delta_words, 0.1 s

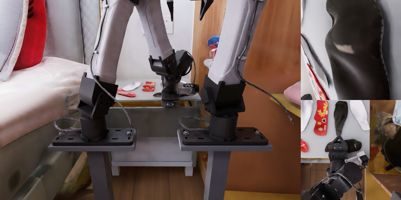R 122 -40 682, 1 88 47, 100 0 -3, 92. L 73 269 771, 0 62 78, -2 78 -62, 92. Camera 594, -1 35 94, 100 3 0

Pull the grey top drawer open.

L right 3 down 17 near 29 tipnear 5 cw 1 open 1
